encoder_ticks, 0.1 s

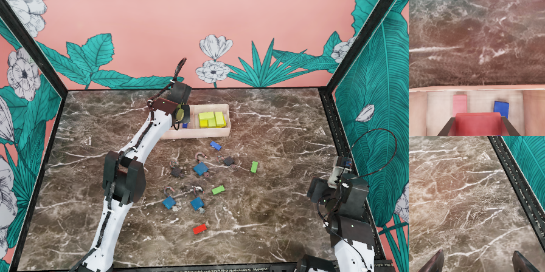R joints -16 46 31 -27 1 0, 257 -384 138, 71 -23 -67, -30 -95 0, 68. L joints -28 148 138 -50 -13 -22, 576 88 57, 52 2 -85, 3 -100 -1, 42. Camera -10 3 920, 49 -2 -87, -3 -100 0
1870,2574,2405,1738,2057,2048,68,1733,3736,3618,1478,1898,1795,42

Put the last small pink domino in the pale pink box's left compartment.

1870,2574,2405,1738,2057,2048,68,1740,3752,3607,1509,1905,1806,30
